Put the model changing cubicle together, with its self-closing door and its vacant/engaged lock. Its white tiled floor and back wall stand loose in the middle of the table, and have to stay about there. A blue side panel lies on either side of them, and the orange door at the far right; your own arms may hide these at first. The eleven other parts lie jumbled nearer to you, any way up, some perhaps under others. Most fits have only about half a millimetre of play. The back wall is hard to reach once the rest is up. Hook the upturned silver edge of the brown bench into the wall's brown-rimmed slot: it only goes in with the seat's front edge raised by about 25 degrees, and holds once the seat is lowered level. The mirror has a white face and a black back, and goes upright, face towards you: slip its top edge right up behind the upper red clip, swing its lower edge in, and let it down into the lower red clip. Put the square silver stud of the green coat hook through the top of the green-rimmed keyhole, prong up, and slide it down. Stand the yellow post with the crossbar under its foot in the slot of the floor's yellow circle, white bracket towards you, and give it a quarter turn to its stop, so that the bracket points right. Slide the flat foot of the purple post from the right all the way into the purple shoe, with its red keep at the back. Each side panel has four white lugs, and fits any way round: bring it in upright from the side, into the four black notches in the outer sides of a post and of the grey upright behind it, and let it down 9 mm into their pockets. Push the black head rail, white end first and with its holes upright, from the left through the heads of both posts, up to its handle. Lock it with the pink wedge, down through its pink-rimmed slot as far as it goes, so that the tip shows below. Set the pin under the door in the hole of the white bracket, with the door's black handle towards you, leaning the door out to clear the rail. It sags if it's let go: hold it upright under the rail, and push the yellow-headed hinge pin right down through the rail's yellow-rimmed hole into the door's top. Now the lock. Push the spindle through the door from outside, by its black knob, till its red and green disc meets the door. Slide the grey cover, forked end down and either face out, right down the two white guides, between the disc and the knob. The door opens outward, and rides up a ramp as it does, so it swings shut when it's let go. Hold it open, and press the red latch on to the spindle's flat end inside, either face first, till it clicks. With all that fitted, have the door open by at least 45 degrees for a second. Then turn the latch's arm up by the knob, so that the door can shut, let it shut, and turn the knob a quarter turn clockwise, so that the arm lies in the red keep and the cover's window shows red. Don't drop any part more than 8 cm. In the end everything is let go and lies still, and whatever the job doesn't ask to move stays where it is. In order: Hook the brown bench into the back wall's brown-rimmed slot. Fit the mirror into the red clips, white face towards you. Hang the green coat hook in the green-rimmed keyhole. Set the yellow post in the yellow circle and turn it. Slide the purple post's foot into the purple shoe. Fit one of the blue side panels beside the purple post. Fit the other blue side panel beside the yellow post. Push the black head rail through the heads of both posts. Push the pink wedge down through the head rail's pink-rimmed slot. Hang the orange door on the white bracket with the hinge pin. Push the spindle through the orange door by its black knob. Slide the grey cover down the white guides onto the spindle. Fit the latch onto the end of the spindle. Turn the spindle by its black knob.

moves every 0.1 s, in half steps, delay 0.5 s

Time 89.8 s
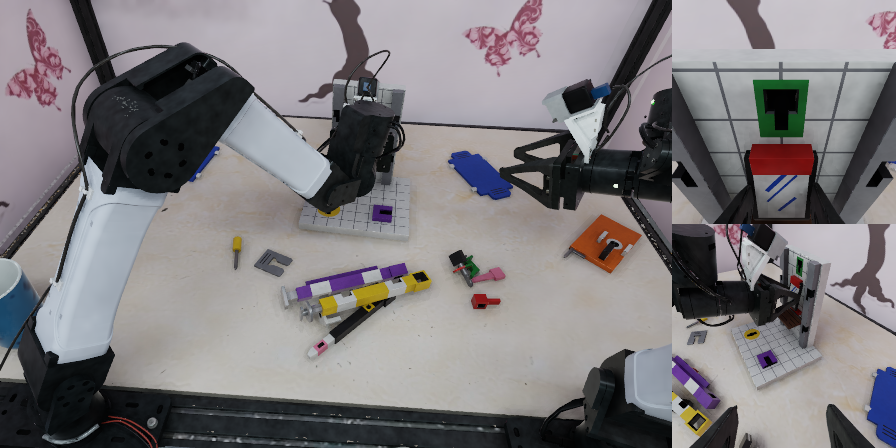C544 R564593378429532563566497575059 L517602418515522596599503484039

L502482506529498490490
L502482506531498488490
L502482506531498488490
L502484504531498488490
L500492504527500490490
L500498504523500490490
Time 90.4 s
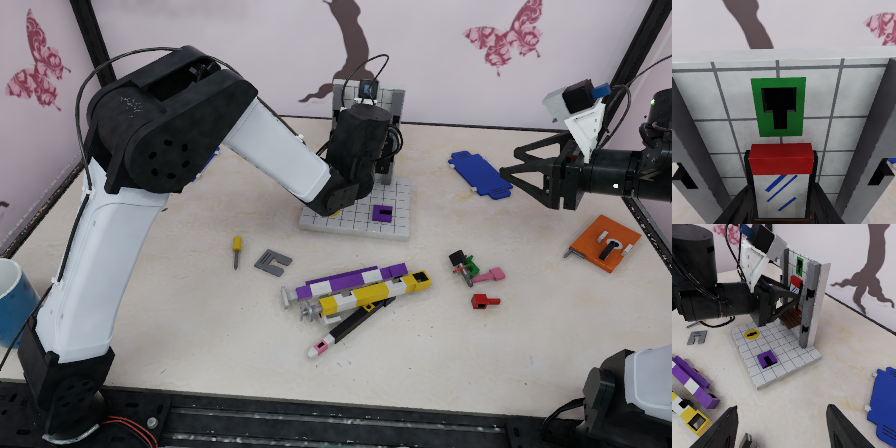C544 R564593378429532563566497575059 L517602418515519597599506484039

L500498504517500491490
L500498502513500491490
L498498502512500493490
L500498502510500493490
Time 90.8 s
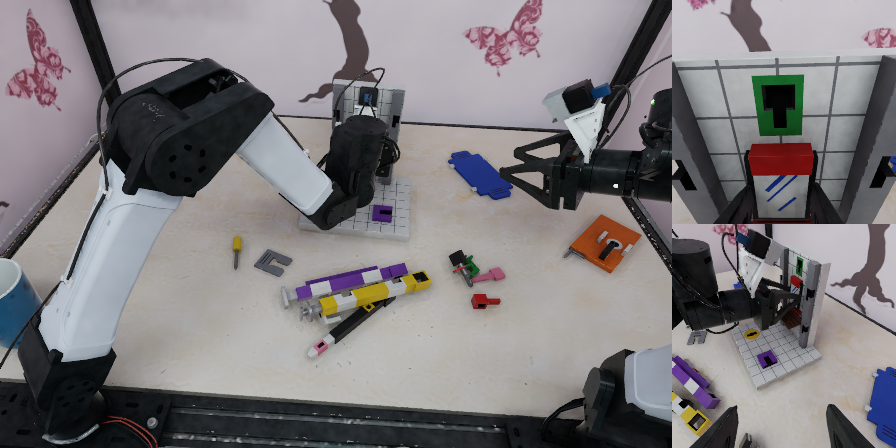C544 R564593378429532563566497575059 L517603419514509599599506486039

L500498502510500493490
L500500502508500493490
L502504502504502494490
L502506502504502494490
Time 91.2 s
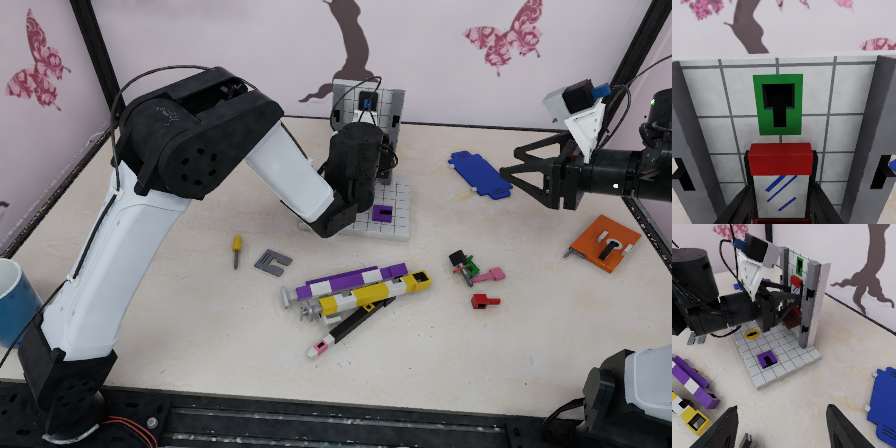C544 R564593378429532563566497575059 L518603419514505599599506486039

L504506502503502492490
L504510502504502494490
L502514502502502494490
L504514502
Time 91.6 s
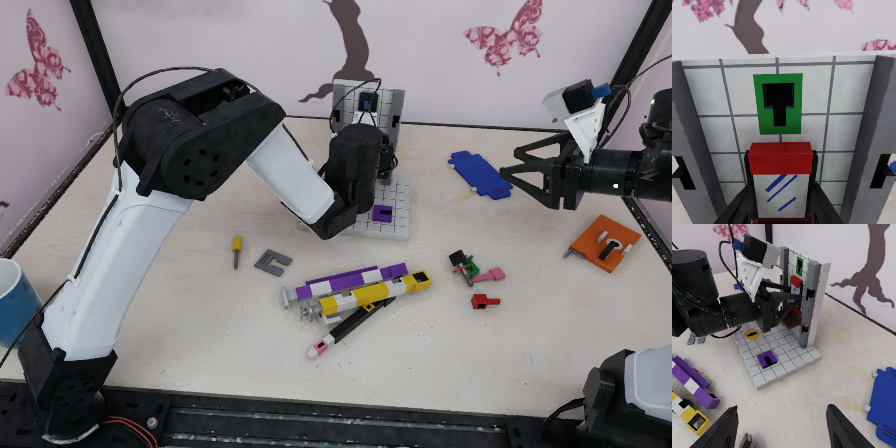C544 R564593378429532563566497575059 L518603419513504599599506486039

L504514502
L504514502
L504514502
L504514502
